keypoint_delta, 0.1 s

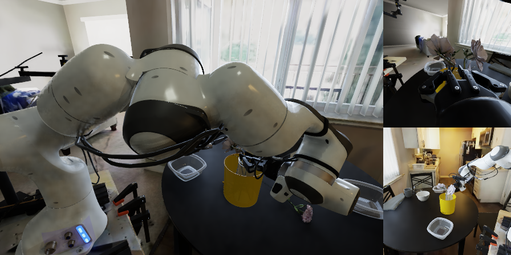R 206 393 617, -52 15 84, 85 -4 53, 28. Camera 608, 0 40 91, 100 0 0

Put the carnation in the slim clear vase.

R498498499503498501496499497
